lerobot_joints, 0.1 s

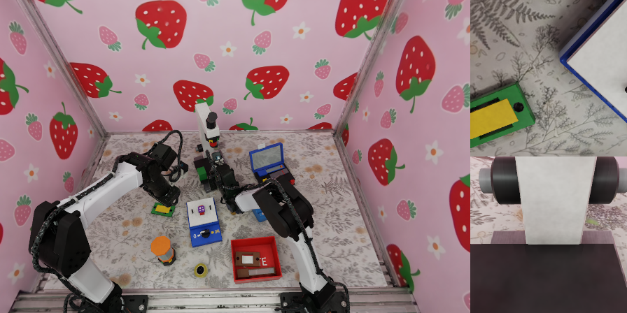R joints 38 124 67 35 16 6, 476 7 69, 87 32 -37, 35 -94 1, 23. L joints -25 97 79 -63 2 10, 306 155 123, 14 -10 -98, -58 -81 0, 42. Camera -141 -67 884, 64 -1 -77, -2 -100 -1
{"right_j1.pos": 38.4, "right_j2.pos": 124.4, "right_j3.pos": 66.8, "right_j4.pos": 35.2, "right_j5.pos": 16.1, "right_j6.pos": 6.0, "right_grip.pos": 25, "left_j1.pos": -25.4, "left_j2.pos": 97.0, "left_j3.pos": 79.0, "left_j4.pos": -62.6, "left_j5.pos": 1.6, "left_j6.pos": 9.9, "left_grip.pos": 44}

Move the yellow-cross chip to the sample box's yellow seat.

{"right_j1.pos": 38.3, "right_j2.pos": 123.3, "right_j3.pos": 66.8, "right_j4.pos": 35.1, "right_j5.pos": 16.1, "right_j6.pos": 6.0, "right_grip.pos": 19, "left_j1.pos": -25.4, "left_j2.pos": 97.0, "left_j3.pos": 79.0, "left_j4.pos": -62.6, "left_j5.pos": 1.6, "left_j6.pos": 9.9, "left_grip.pos": 44}
